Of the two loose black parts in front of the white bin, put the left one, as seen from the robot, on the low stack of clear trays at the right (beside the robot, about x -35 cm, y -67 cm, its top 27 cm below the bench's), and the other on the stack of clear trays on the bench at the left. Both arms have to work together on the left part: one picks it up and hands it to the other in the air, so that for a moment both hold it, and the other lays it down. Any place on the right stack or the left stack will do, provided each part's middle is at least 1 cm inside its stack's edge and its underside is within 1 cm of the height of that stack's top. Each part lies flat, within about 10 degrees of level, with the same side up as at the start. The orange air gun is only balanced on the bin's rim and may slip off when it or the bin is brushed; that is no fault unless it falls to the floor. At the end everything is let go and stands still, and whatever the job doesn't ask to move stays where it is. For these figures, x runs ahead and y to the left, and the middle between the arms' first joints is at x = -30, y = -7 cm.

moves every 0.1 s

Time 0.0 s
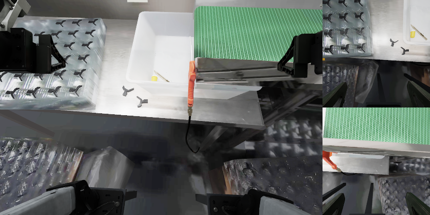C563 R574563306504588548600497496092 L437564313502588548600499498092

L501504506501501500494
L502507511502502499494
L504516526505504499488
L508524538507506498488
L514537546508509496488
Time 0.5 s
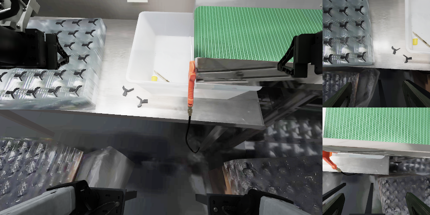C563 R574563306504588548600497496092 L436569320501585553600500497077

L520544550509511495488
L526551547510514495488
L530554542511515495488
L534558532511517495488
L538561525511518495488
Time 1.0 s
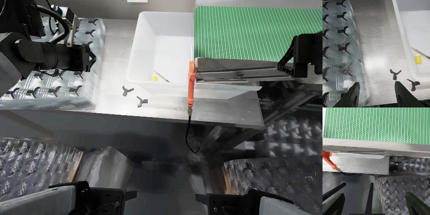C563 R574563306504588548600497496092 L444592344514571569598499481053

L542563511512519494488
L545564501513520494493
L543562489511519495500
L540560482509518496500
L530550482505514497500
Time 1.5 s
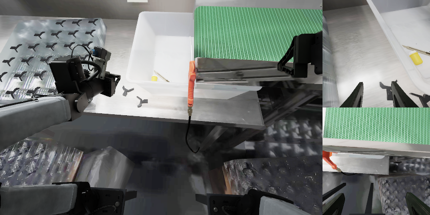C563 R574563306504588548600497496092 L457615345531554578593500463044

L522542484502511498500
L514527490501508499500
L511517494501506499500
L508506497501505499500
L508501498501504499500
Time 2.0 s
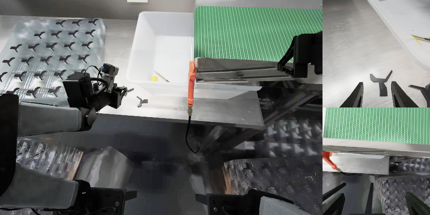C563 R574563306504588548600497496092 L461628341536553576591499458044

L507498499502504500500
L507498499502504500500
L507498500502504500500
L507498500502504500500
L507498500502504500500
L507498500501504500500
L507498500501504500500
L507498500501504499500
L506498500501503499500
L506498500501503500500
L506498500501503500500
L507501499501503500500
L508505499501503500500
L509512498501503500500
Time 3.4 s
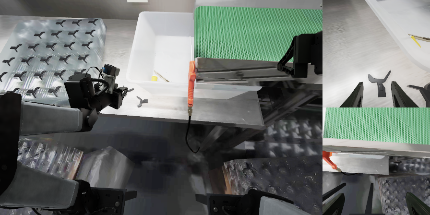C563 R574563306504588548600497496092 L462629341537553576590499457044

L509518498501503500500
L507520498
L506519498
L505512499
L504507500
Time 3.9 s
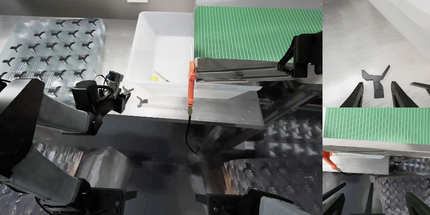C563 R574563306504588548600497496092 L463636340538553576589499455044

L504502501
L503501501
L503500501
L504500500
L503500500
L503500500
L503500500
L503500500
L503500500
L503500500
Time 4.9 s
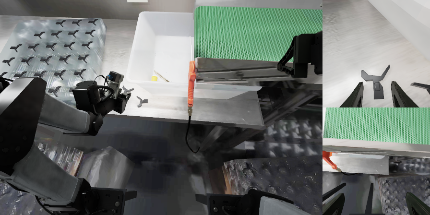C563 R574563306504588548600497496092 L463636340539552576589499455044

L503500500
L502500500
hold
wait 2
L501500500500501500494
L501500500500501500494
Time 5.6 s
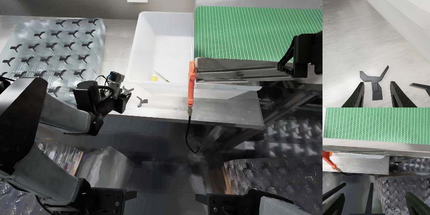C563 R574563306504588548600497496092 L464636340539552576589500455040

L501500500500501500488
L500500500500501500488
L500500500500501500488
L501500500500500499488
L501500500500500499488
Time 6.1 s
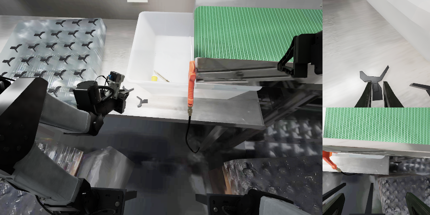C563 R574563306504588548600497496092 L464636340539552576589500454017

L500500500500500499490
L500500500499500499492
L501500500499500499493
L501500500500500499495
L500500500499500499495
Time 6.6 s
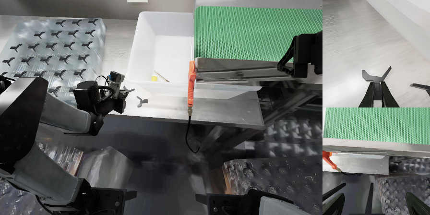C563 R574563306504588548600497496092 L464636340539552576589500454013

R496503500499502502494 L500493499500500499504
R492505501498504505494 L500485497
R481512501494509511488 L500471495
R471519502490513517488 L499458494
R462526501486519523488 L500437499507499499500
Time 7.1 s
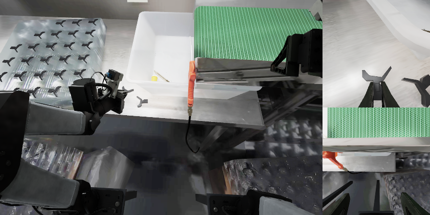C563 R568567306499591542599507489075 L464631337539555574589498455013

R456529501483524526488 L501424504510498499500
R452529497481527526488 L511428500508497499500
R451528494479530526488 L520435496507496499500
R451526489477532523488 L534457480502496498500
R452525487475533521488 L548467471500497496500
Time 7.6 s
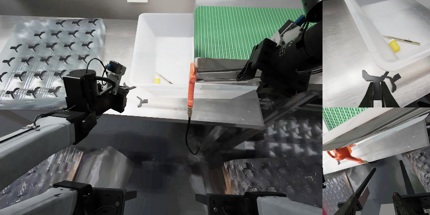C563 R550578305482596521586526455052 L472616329537559572589500455013

R453524483473533517488 L555471461501499494500
R455523481471534514488 L553477453500498494500
R456522478470534510488 L544477448501496493500
R458521476469534507488 L534479446501493493500
R460520476470533504491 L518483452502490494500
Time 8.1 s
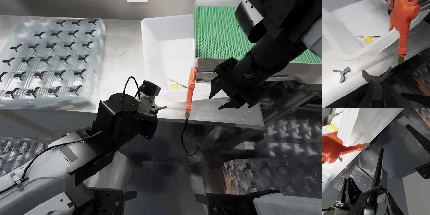C563 R533587297472596495559513420030 L498609304548558566583495444013

R461519478471531502495 L510482458503488493500
R462520485476526500500 L500485473503488494500
R462521492481521500500 L494487485503488494500
R465520500487514500500 L494494496502491497500
R467519507492510500500 L497500499501496499500
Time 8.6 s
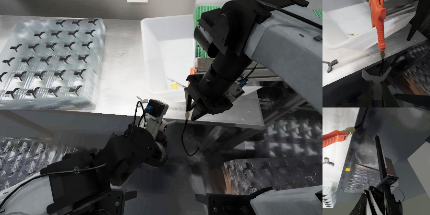C563 R519595294469593479538492408028 L502605291549554568584492447013

R476514506495506500500 L497501502500497500500
R482509505497504500500 L497501502
R489504503498503500500 L497498502
R492501502 L497497502501497499500
R494500502 L497497502501497499500
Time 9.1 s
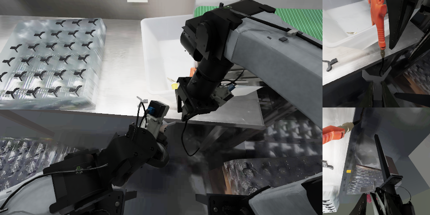C563 R515599295470592477533487407028 L502606291548555568584492447013

R494499503 L496497503501497499500
R494499503 L496497503501497499500
R494499503 L496497503501497499500
R494499503 L496497503501497499500
R494498503 L496497503501497499500
R495498503 L496497503501497499500
R496497502 L496497503501497499500
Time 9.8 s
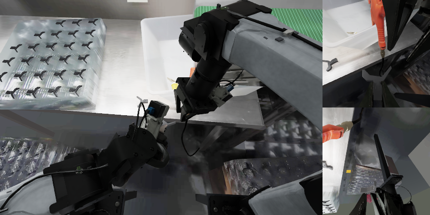C563 R514599295470592476533487407028 L502606291548555568584492447013

R497497503 L497497503
R497497503 L497497502
R497497503 L498498501
R497497503 L498498501
R497497503 L498498501
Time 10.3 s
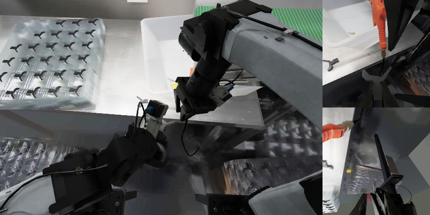C563 R514599295469592477533487406028 L502606292547555569585492448013

R498498502 L498498501
L498498501
L498498501
L498499501
hold
hold
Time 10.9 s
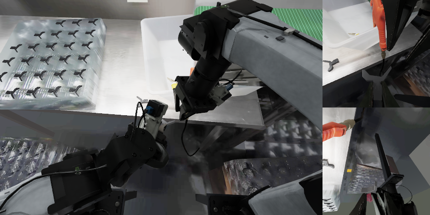C563 R513599296469592477533488406028 L502605292548554569585492448013

hold
R498502499
R497505498
R494510495500501500500
R493515491
R494518486497502498500
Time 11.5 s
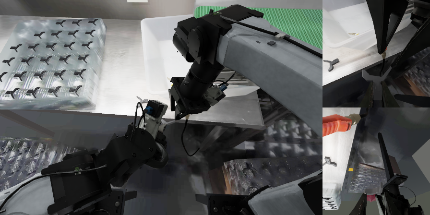C563 R510601297468592480534491406028 L502605292547554569585492448013

R496517486497502498500
R499512488497502498500
R502509490498502498500
R503505492
R505504492
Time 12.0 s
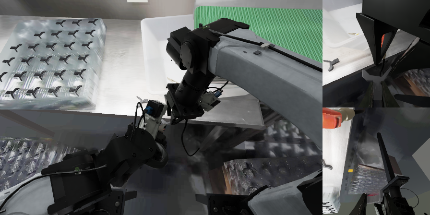C563 R508605295468592479532490406028 L502605292547554569585492448013

R505502492
R505502493
R505502493
R505502493
R505502493
R505502493
R505502493
R504500495
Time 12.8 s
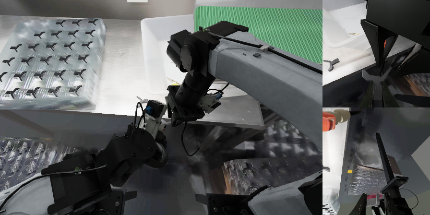C563 R508606294469592478531488406028 L502605292547554569585492448013

R503499497
R502499498
R502500498
R502500499
R502500499
R502500499
R502500499
R502500499
R502500499
hold
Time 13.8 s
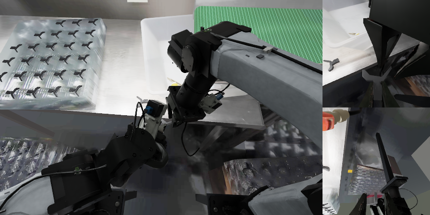C563 R508605293469592478532489406028 L502605292547554569585492448013

hold
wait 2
R500500500500500500494
R500500500500500500494
R500500500500500500488
R500500500500500500488
